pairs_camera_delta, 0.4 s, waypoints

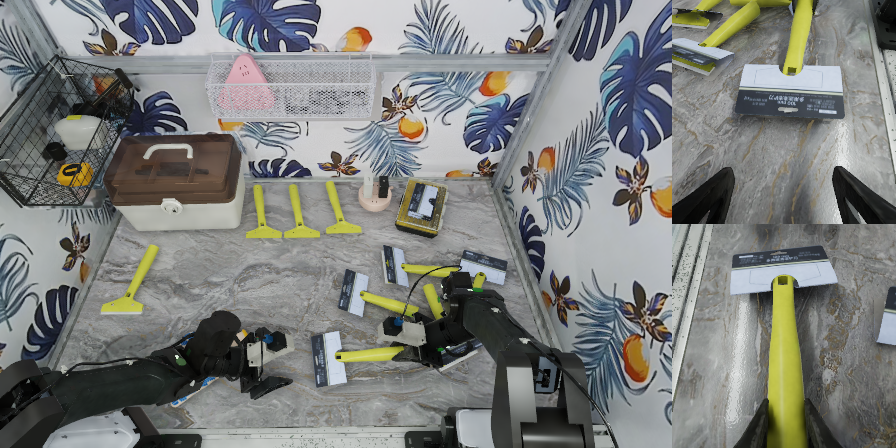R 131 275 835, -67 48 56, -1 -76 65, 27. L -111 296 829, 79 23 57, 23 76 -61, 77. Camera 883, 0 -63 -78

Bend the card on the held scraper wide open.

R: position x=+1 y=+8 z=+21 rotation rx=+2.7 ry=+1.1 rz=-1.0 grip=-27 | L: rotation rx=-0.1 ry=+0.1 rz=+0.0 grip=+1
